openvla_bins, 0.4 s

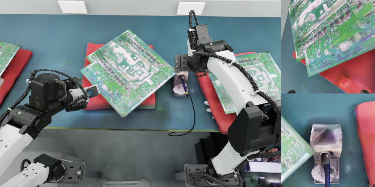R 204 -114 775, 0 4 100, 100 0 0, 94. L -216 -16 686, 34 -34 87, 27 93 26, 70. Camera 820, 0 -43 -90

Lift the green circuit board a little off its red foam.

128 128 128 128 128 128 255 151 149 136 161 128 174 172
